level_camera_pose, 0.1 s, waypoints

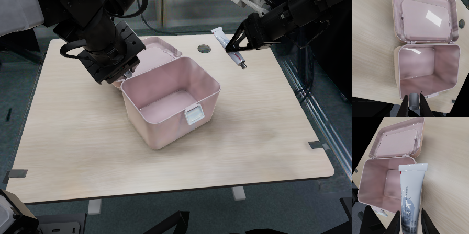R 150 354 487, -64 74 22, 68 40 62, 26. L -86 339 377, 14 88 45, 76 -38 52, 14. Camera 566, 3 79 61, 100 -4 0
R537589372436574522568540562026 L479585344514588545576462552014

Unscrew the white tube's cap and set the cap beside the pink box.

R535591373434574513543522588021 L465588346511596526581476553010
